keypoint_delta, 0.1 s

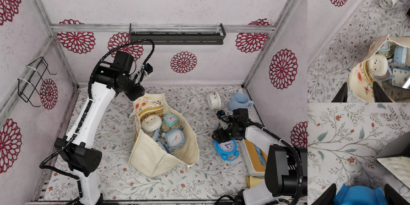R 350 832 472, -19 89 41, 94 4 35, 75. L -62 570 538, 35 80 49, 64 18 -75, 41. Camera 891, 0 77 64, 100 0 0

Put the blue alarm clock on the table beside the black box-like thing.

R500514497510499500475504486 L500500500503500496497499503
